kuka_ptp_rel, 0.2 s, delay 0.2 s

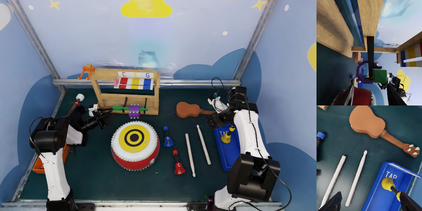R joints -12 88 79 -56 -13 -37, 362 -345 197, 46 13 -88, 43 -90 9, 86. L joints 4 126 49 76 57 -91, 460 186 110, 58 -82 -1, 3 1 100, 50. Camera -130 -60 893, 64 -1 -77, 0 -100 1

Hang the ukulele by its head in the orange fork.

R: PTP_REL {A1 1.35, A2 7.63, A3 6.69, A4 -1.82, A5 -0.26, A6 -6.57}
R: GRIP(85.8)
L: PTP_REL {A1 0.01, A2 0.21, A3 0.08, A4 0.31, A5 -0.01, A6 -0.05}
